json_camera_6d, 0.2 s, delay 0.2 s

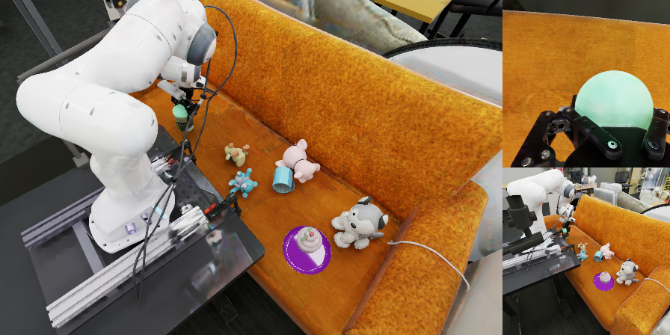R -319 -238 1306, -21 74 64, -74 -55 38, 83. Camera 1056, 0 -56 -83
{"arm": {"position": [-0.319, -0.238, 1.306], "rotation": [-0.636, 0.393, -0.665, -0.741, -0.550, 0.384], "gripper": 0.083}}

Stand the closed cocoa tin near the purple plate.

{"arm": {"position": [-0.319, -0.241, 1.306], "rotation": [-0.628, 0.400, -0.667, -0.748, -0.547, 0.376], "gripper": 0.043}}
